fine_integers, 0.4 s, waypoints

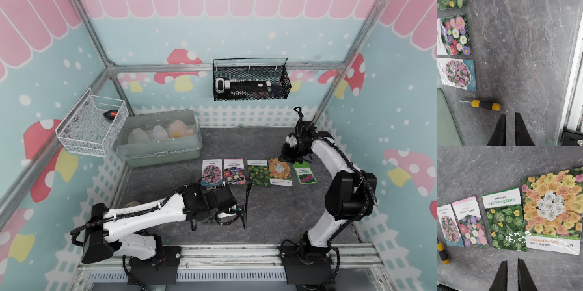R 384 -255 152, 25 35 -90, -18 -90 -40, 11. L 133 65 168, 32 -16 -93, -94 0 -33, 11. Camera -123 55 881, 63 -1 -78, -1 -100 1
38416,-25505,15243,-27174,3277,-3030,1120,13346,6518,16808,-20724,21353,-5291,1060

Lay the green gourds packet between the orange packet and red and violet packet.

38411,-25508,15247,-27177,3277,-3030,1222,12855,6895,17444,-20934,21675,-5407,1154
